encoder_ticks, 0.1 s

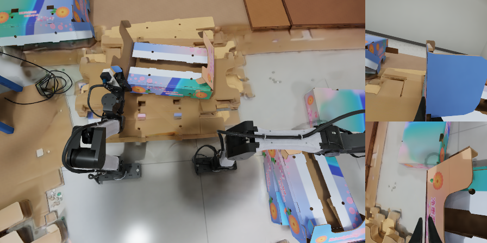R joints -96 86 90 -61 -28 6, 40 -600 286, 42 -54 -73, -89 -8 -45, 6. L joints -8 84 24 68 -2 -14, 406 178 245, 98 -11 15, -14 -96 25, 3. Camera -151 -29 1017, 36 -6 -93, -8 -100 3
951,3023,3070,1358,1729,2117,6,1956,3007,2322,2827,2031,1888,3

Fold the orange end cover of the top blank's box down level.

1079,2976,3047,1360,1946,2114,0,1956,3007,2322,2827,2031,1888,0
